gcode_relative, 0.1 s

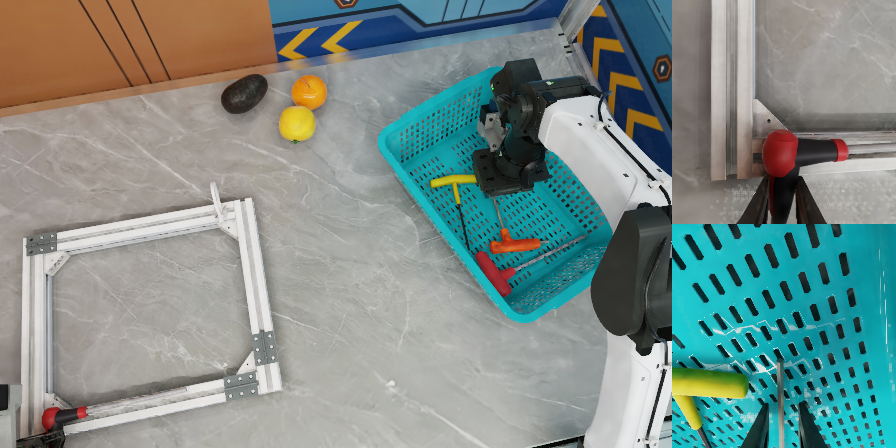R 440 -324 18, -2 -1 -100, -4 -100 1, 20. L 199 382 51, 45 -13 -88, -4 -99 12, 20. Camera 160 7 774, 34 -8 -94, -20 -98 1

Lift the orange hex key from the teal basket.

T1 G91 G1 X0.1 Y0.6 Z0.1 A0.4 B-0.2 C-0.1 S0.0
T2 G91 G1 X0.0 Y0.0 Z0.0 A0.0 B0.0 C0.0 S0.0
